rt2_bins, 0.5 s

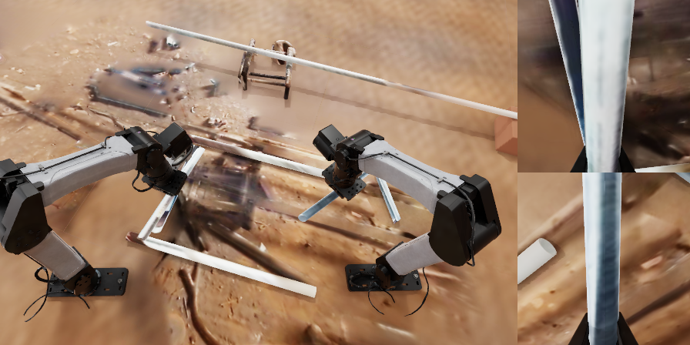R 229 -295 83, 7 -16 -98, -81 -59 4, 22. L 237 184 79, 3 -4 -100, -43 -90 3, 22. Camera -125 -35 864, 47 -3 -88, -2 -100 2

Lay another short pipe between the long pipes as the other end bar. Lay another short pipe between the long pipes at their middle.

0 104 161 126 125 124 177 254 117 69 126 129 128 135 255
